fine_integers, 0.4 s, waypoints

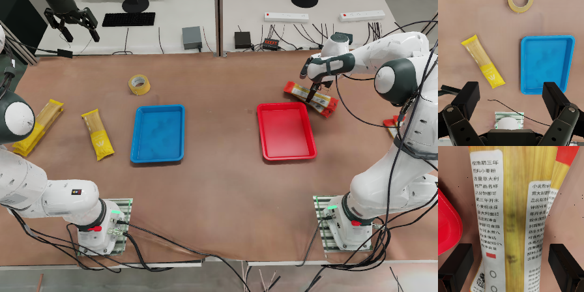R 614 -489 46, 0 0 -100, 87 -50 0, 83. L 556 499 482, -1 2 -100, 0 -100 -2, 83. Camera -184 5 1073, 44 1 -90, -2 -100 -2
61418,-48882,4560,-27175,-15687,36,8259,55621,49947,48153,-31203,18,113,8260

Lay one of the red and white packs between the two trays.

61517,-48974,3955,-27249,-15618,58,8260,55620,49946,48154,-31203,19,113,8260
